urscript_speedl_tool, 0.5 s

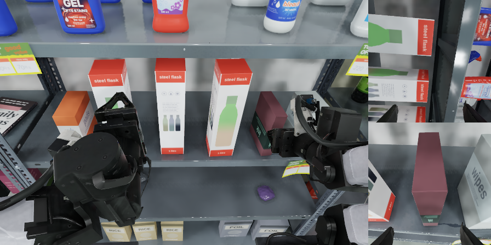R 275 443 439, -9 48 87, 100 2 9, 70. L -108 286 333, -15 -3 99, -6 -100 -4, 70. Camera 200, 1 68 73, 100 -2 0

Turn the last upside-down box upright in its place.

speedl(in_tool([0.001, 0.001, 0.001, 0.00, 0.00, 0.00]), a=5) # right
rq_move(63) # right
speedl(in_tool([0.001, -0.001, 0.000, 0.00, 0.00, 0.00]), a=5) # left
rq_move(63) # left
